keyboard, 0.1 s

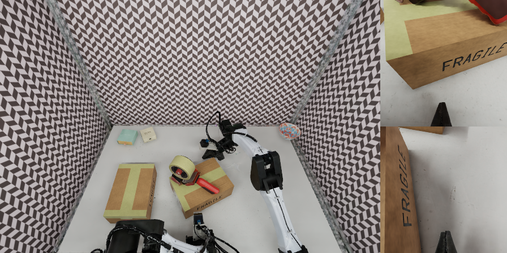R 65 796 550, -74 66 -14, -21 -2 98, 0. L 23 802 231, -4 51 86, 100 -4 7, 0. Camera 856, -1 72 70, 100 1 0

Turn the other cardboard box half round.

L> s1
